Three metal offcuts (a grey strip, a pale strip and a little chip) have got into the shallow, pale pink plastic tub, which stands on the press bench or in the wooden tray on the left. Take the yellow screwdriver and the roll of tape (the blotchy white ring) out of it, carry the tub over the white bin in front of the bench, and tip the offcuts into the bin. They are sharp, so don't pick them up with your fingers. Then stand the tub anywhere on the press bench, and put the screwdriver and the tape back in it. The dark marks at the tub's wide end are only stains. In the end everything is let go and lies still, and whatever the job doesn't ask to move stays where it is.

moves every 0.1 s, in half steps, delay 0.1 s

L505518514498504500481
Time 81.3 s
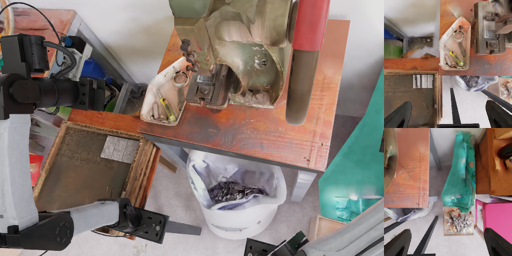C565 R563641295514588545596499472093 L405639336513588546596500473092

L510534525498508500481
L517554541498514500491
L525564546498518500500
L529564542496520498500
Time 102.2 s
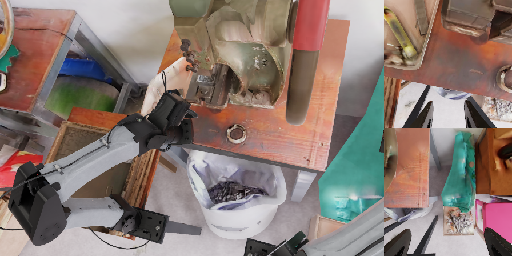C565 R563641295514588545596499472093 L440700329509594534600492497039

L463452541493478480500
L467456550491478483500
L462464555483478487500
L469470552487482489500
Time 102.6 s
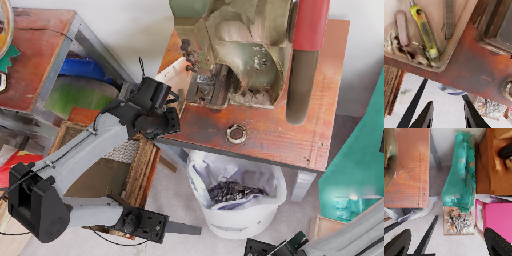C565 R563641295514588545596499472093 L430695335506597525598490515039

L472472560489482489500
L470474566485482491500
L474476564489482493500
L479482570488482495500
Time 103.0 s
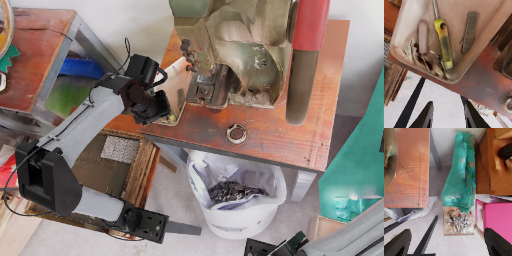C565 R563641295514588545596499472093 L424694344503599514596493528039

L481484575486480497500
L485488571490482495500
L486500563492482497500
L489502553494482498500
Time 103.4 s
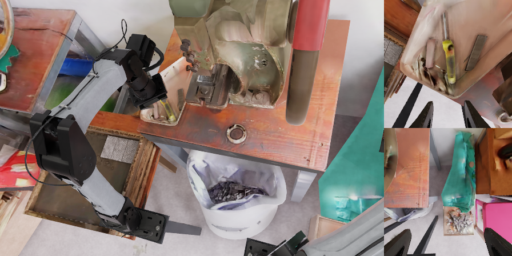C565 R563641295514588545596499472093 L421695353500600502593500536039

L491504553496482498500
L492510537498486498500
L494510526504488496500
L493510520506492496500
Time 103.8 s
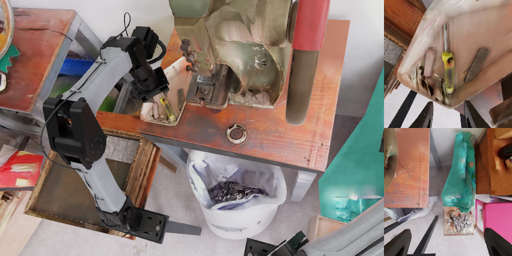C565 R563641295514588545596499472093 L421699358498600496592503540039

L493508518506492496500
L493512514504492496500
L491512513502492498500
L491514511502492498500
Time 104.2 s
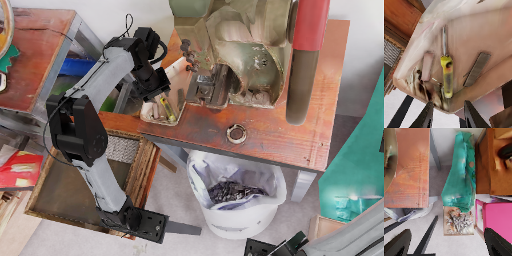C565 R563641295514588545596499472093 L421701359498600497591503541039

L491514511504492498500
L491508511504494498500
L488504505502494498500
L488504503502494498500
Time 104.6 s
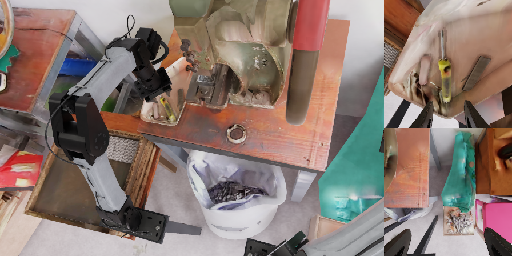C565 R563641295514588545596499472093 L422702360498600497591503542039

L488502503502494498500
L488502503502494498500
L488500503502494498500
L488502503502494498500
L488502505502494498500
L488502503502494498500
L488500503502494498500
L488500505504494498500
L488500505504494498500
L488500503502494498500
L488500503502494498500
L488500503502494498500
L488500503502494498500
L488500503502494498500
L488500503502494498500
L492500503
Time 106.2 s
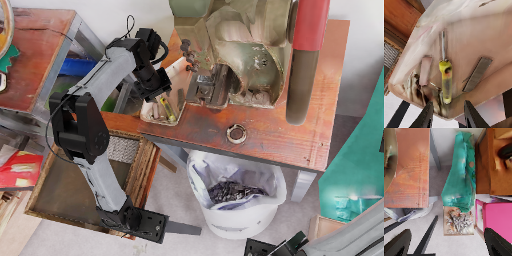C565 R563641295514588545596499472093 L421703360498600497590503543039

hold
hold
hold
hold
L502496500
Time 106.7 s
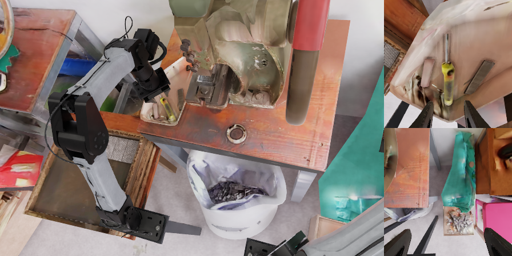C565 R563641295514588545596499472093 L420703360498600497590503544039

L500496500
L500494500
L508504495506506496500
L516512493510512493500
L513534487504512496500
L511546489498510498500
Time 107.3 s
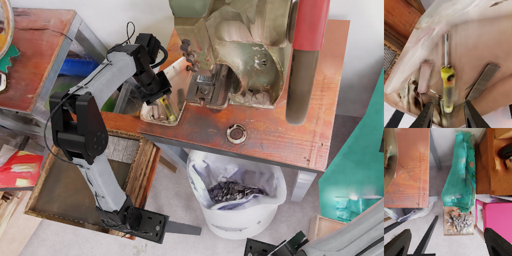C565 R563641295514588545596499472093 L420709360499600499590501543039

L509536491498508498500
L509534491496508498500
L507536491494508500500
L508538493496508500500
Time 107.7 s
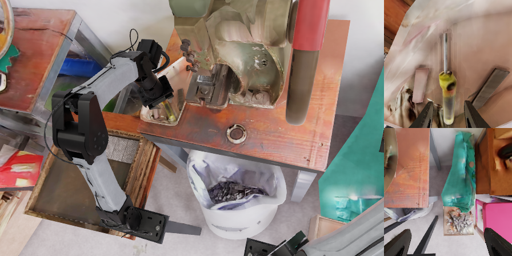C565 R563641295514588545596499472093 L420713359500600500590500543039

L508538493496508500500
L507528491496506500500
L507518491496506500500
L508512493496506500460
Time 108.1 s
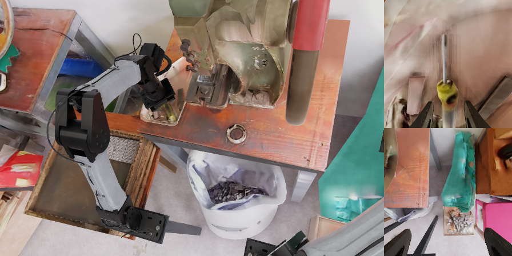C565 R563641295514588545596499472093 L420717359500600499590500543039

L508510495496506500460
L508510495496506500480
L508508495496506500481
L508508495496506500481
L511464507504506498490
L513420519510506497490
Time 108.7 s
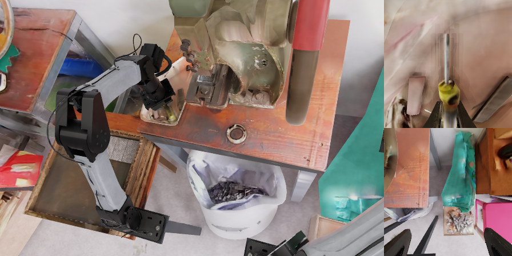C565 R563641295514588545596499472093 L420717359500600499590501543020

L505376522512504495490
L498342532520504493490
L478340528523504490490
L451358521525504488490
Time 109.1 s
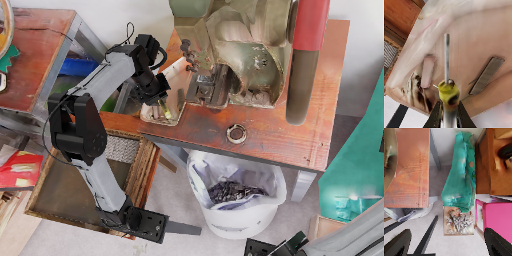C565 R563641295514588545596499472093 L419700359501600499590500543020

L432408503517504491490
L429448489512506493490
L430474475504508494490
L454486473500508496490
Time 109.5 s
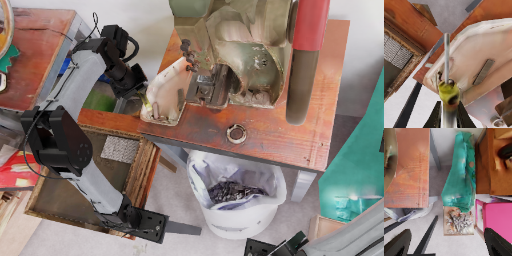C565 R563641295514588545596499472093 L405691358504600504589495546020

L456494473500508496490
L452498469502508496490
L436502466502506496490
L453494481506506498490
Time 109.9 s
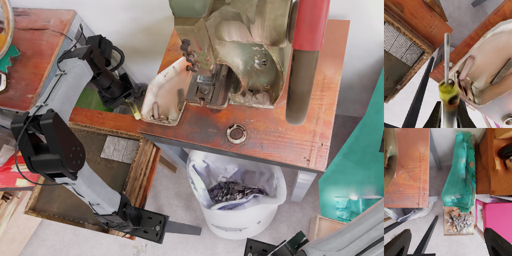C565 R563641295514588545596499472093 L395694352505600500588496548020

L457500481506508498490
L454508477506506498490
L440516470
L457506479504506500490
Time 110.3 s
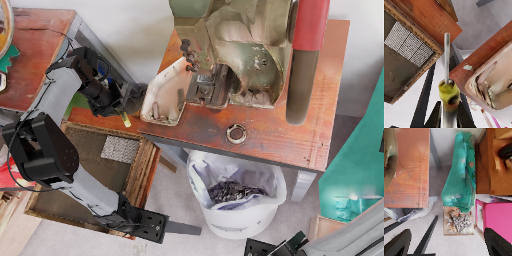C565 R563641295514588545596499472093 L386698348506600499587495550020

L461508481504506500490
L455514479504506500490
L442524470502502500490
L456516477
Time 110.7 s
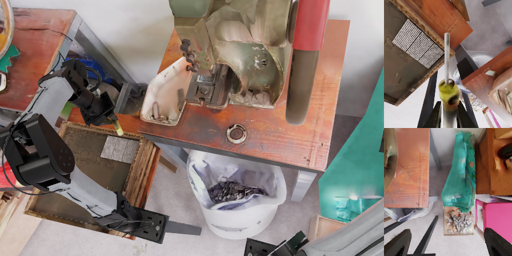C565 R563641295514588545596499472093 L377703343507600498585495552020

L460520479502506502490
L456528475502506502490
L444538466500502502490
L456528473
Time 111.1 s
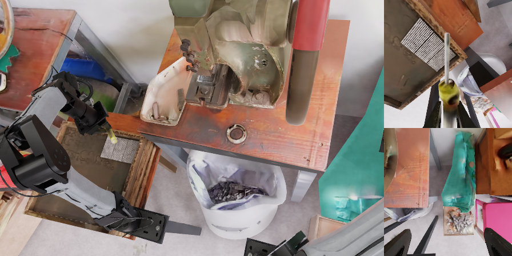C565 R563641295514588545596499472093 L370709339507600499584495554020

L460532473498506502490
L458544469496506500490
L449556457494502500490
L461546462494504500490
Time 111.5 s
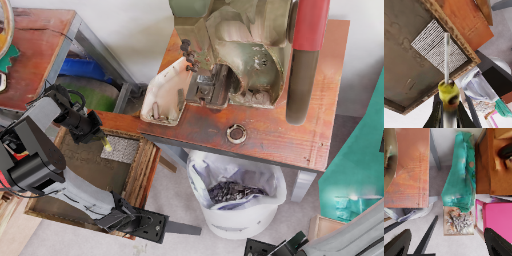C565 R563641295514588545596499472093 L362715334507600500582494557020

L464544464494504502490
L458546465496504502490
L449556455494502502490
L463542462494504500490
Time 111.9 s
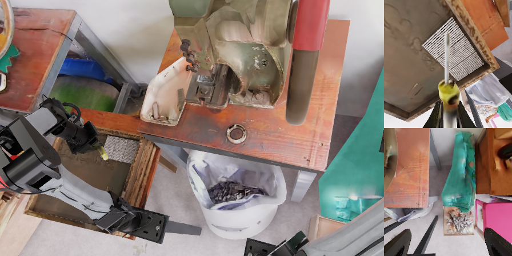C565 R563641295514588545596499472093 L355723328506600500580495560020

L463542462494504502490
L458546465498504504490
L451556455496502504490
L469542462494504502490
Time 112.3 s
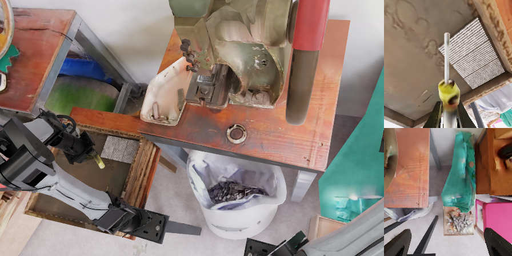C565 R563641295514588545596499472093 L347730323505600500578496562020

L472544466496504504490
L468550466498504504490
L465558458496502504490
L482542465494504500490
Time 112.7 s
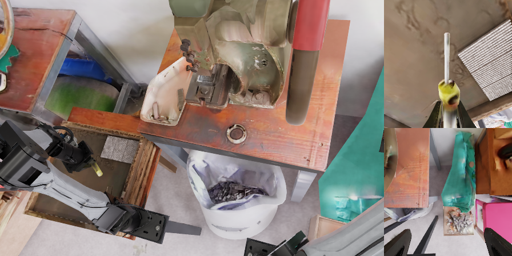C565 R563641295514588545596499472093 L341738318502600501576498565020

L491538479494506500490
L491540489496508502490
L493544486496506500490
L499540482494506498490
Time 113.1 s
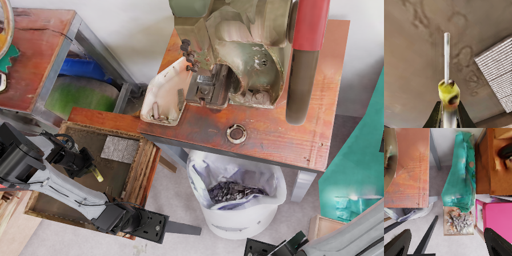C565 R563641295514588545596499472093 L339744316501600501577499564020

L497530486496504500490
L497526490496506500490
L499522492496506500490
L502524494496506500490
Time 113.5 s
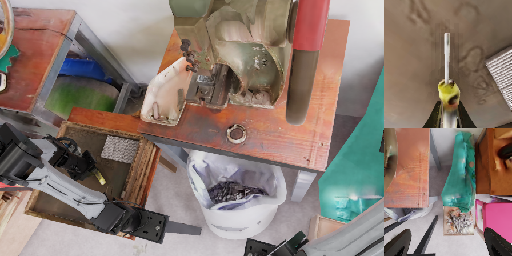C565 R563641295514588545596499472093 L339749315502600500577499564020

L500522494
L502522494
L502518494
L502512494496504500528
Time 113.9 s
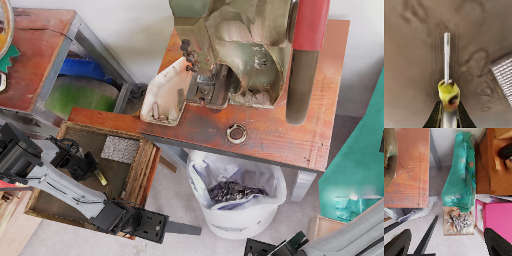C565 R563641295514588545596499472093 L339751315501600500577499564020

L500508494496504500528
L500506496498504500520
L500506496
L500506496
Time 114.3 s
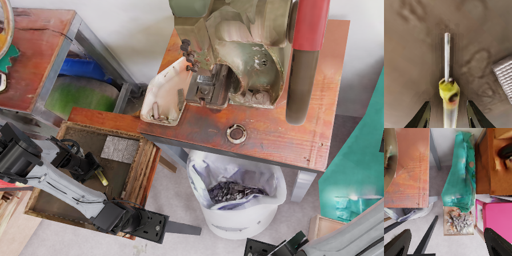C565 R563641295514588545596499472093 L339751314501600500577499564046

L502506494
L502506494
L502506496
L502506496
L502506496
L500504496
L500504496
L500504496
L502504496
L502504498
L500504498
L502504498
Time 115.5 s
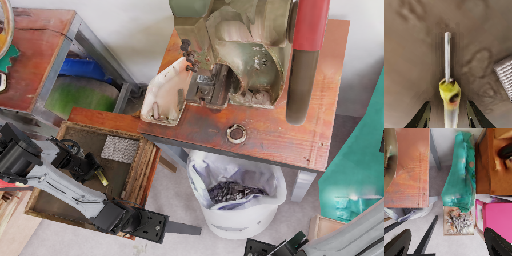C565 R563641295514588545596499472093 L339752314502600500577499563046

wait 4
L487464509500502504500
L473426522505502510500
L478384536511506511500
L477354552517508515500
L508366560523516513500
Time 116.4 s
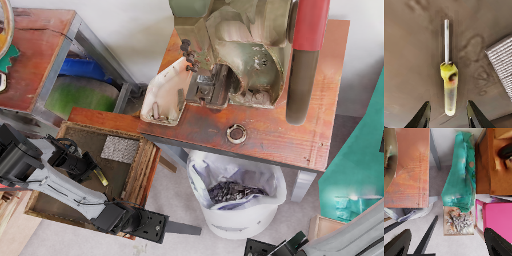C565 R563641295514588545596499472093 L340740313502600498578499563046

L539388568525524510500
L565408578530530506489
L581422579532532504489
L577432577532530502495
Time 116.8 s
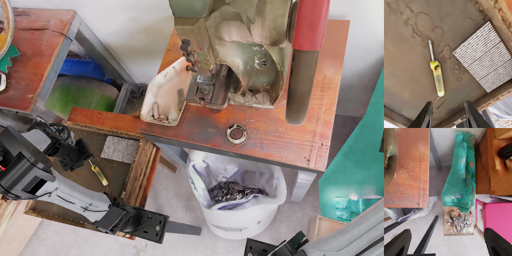C565 R563641295514588545596499472093 L347725323496599510586498551036

L573436573530528502500
L561444566528524502500
L569436572532526502500
L581428577538530503500
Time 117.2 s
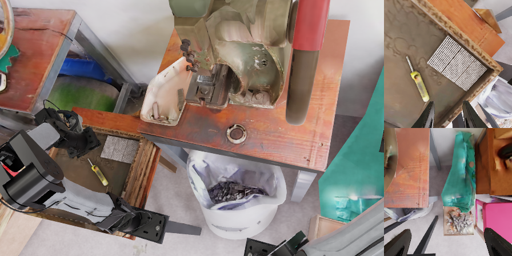C565 R563641295514588545596499472093 L356718333496597523593495537036

L585428577538530501500
L581432567536526500500
L572442555530522498500
L574444551528520498500
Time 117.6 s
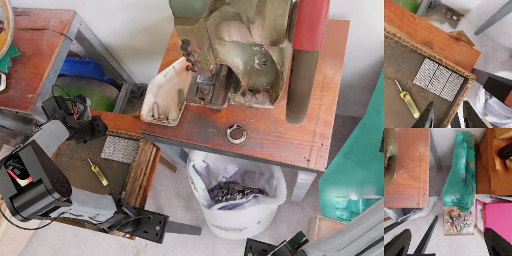C565 R563641295514588545596499472093 L367709344497592540598494521036

L576444553530522498500
L576444551528522498500
L577446547528522498500
L581446547528522498500
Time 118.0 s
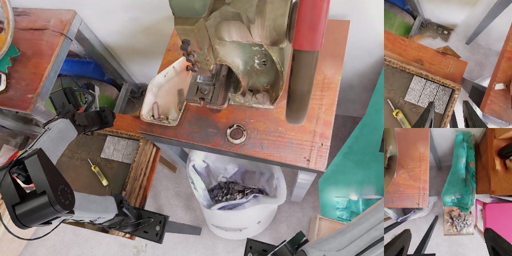C565 R563641295514588545596499472093 L377703352500586551600495508036

L579448543528522498500
L581454541526522498500
L585458540526524498500
L583462537524524498500
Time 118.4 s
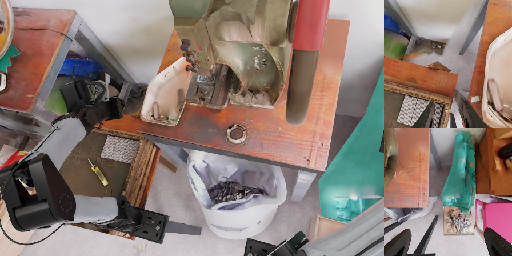C565 R563641295514588545596499472093 L388697360505578563600498495036

L576474531522522499500
L568484528518518499500
L562496522512516499500
L543502511506510498500
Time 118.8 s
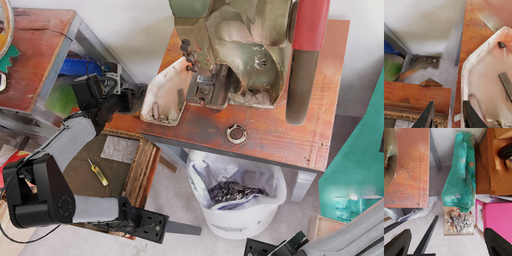C565 R563641295514588545596499472093 L398694367512570571599500483036

L528514506502506498500
L520518507
L518522507
L518520505
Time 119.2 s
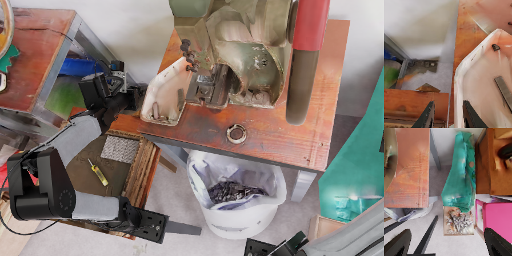C565 R563641295514588545596499472093 L400697368513569571598501481036

L516516507
L518514507
L516514505502502498500
L516512505
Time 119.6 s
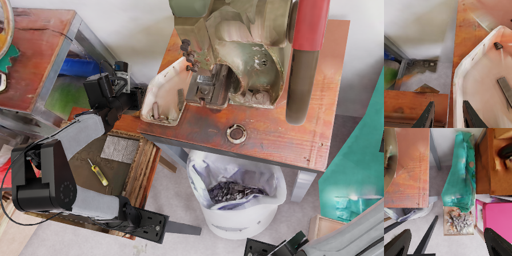C565 R563641295514588545596499472093 L401700370513569572598501481036

L516508501
L516504499
L514498499
L512498499
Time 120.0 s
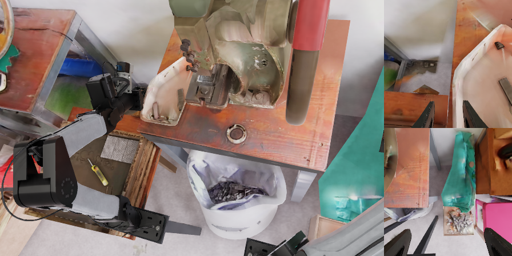C565 R563641295514588545596499472093 L402701370514569572598501480036

L512498497
L512498497
L512498499
L512498499
L512498499
L512498499
L512498499
L512498499
L512498499
L510498499
L510498499
L508498499
L508498499
L508498499
L508498499
L508498499
L508498499
L506498500
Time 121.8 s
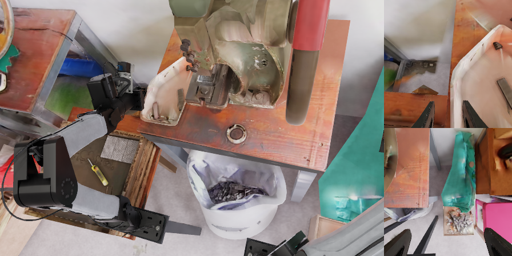C565 R563641295514588545596499472093 L403701370514569571598501480036

hold
hold
hold
L502520504
L505544510498502500500
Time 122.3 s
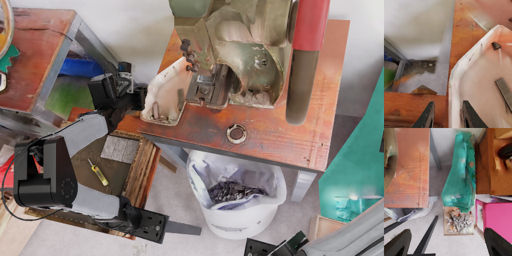C565 R563641295514588545596499472093 L403701371515567573598501480036

L505556518496502500500
L506554526498502500500
L504534530
L504522528504500500500
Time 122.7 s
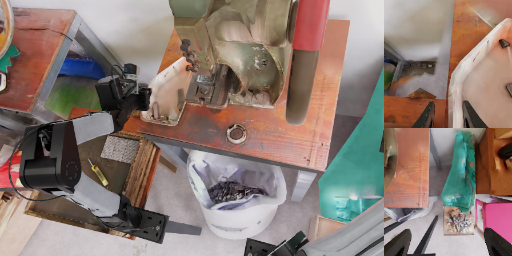C565 R563641295514588545596499472093 L404711373515568571598500479036

L502510530
L502508530
L501504522
L501494522
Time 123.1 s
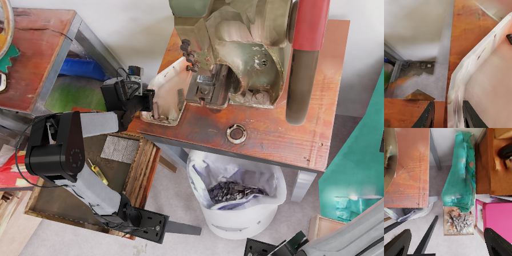C565 R563641295514588545596499472093 L404715375515568571598500479036

L499484522506500500464
L499484522506500500464
L499484522504500500488
L499484520504500500495
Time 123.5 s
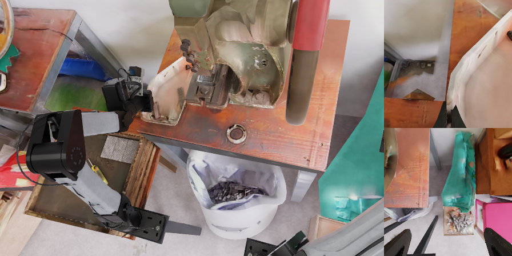C565 R563641295514588545596499472093 L404715375515568572598500479005

L499484522504500500495
L499484522504500500495
L497446520508500501495
L495410520510500501495
L487392515512498501495
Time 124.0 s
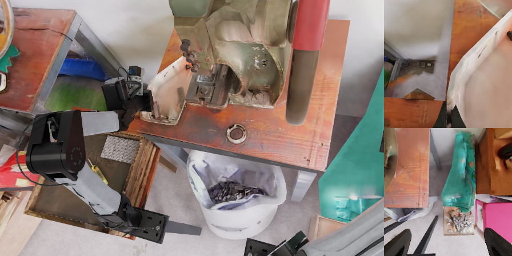C565 R563641295514588545596499472093 L404714374515571569598499480005

L481378521516496503495
L461378513510492505495
L446382502503488508495
L431394495499484510495
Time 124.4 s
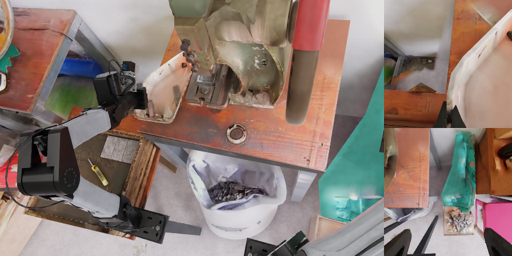C565 R563641295514588545596499472093 L402703370512574566598499482005

L432408499501484512495
L440424498501486512495
L448436499499488510495
L460440509505492508495
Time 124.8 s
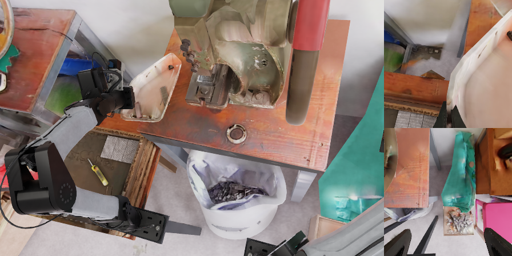C565 R563641295514588545596499472093 L394698365504581558599502490005

L469444510507494508495
L472450504504496506495
L474452502502496506495
L474452506504496506495
